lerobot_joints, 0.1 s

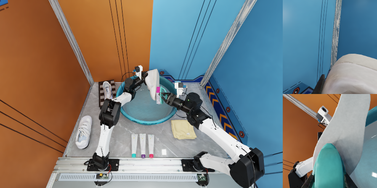R joints 26 67 53 11 -26 53, 325 -64 331, 61 79 -7, 42 -40 -81, 44. L joints -21 130 100 63 37 -25, 539 -10 332, 43 -81 39, -90 -44 8, 15. Camera -124 57 882, 64 1 -77, 1 -100 0
{"right_j1.pos": 26.0, "right_j2.pos": 67.2, "right_j3.pos": 52.9, "right_j4.pos": 11.2, "right_j5.pos": -26.2, "right_j6.pos": 52.6, "right_grip.pos": 46, "left_j1.pos": -21.2, "left_j2.pos": 129.7, "left_j3.pos": 99.9, "left_j4.pos": 62.7, "left_j5.pos": 37.3, "left_j6.pos": -25.1, "left_grip.pos": 15}

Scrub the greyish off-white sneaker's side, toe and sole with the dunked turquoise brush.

{"right_j1.pos": 19.8, "right_j2.pos": 78.4, "right_j3.pos": 63.0, "right_j4.pos": 9.5, "right_j5.pos": -37.8, "right_j6.pos": 51.0, "right_grip.pos": 36, "left_j1.pos": -21.4, "left_j2.pos": 129.7, "left_j3.pos": 100.1, "left_j4.pos": 62.7, "left_j5.pos": 37.6, "left_j6.pos": -25.2, "left_grip.pos": 0}
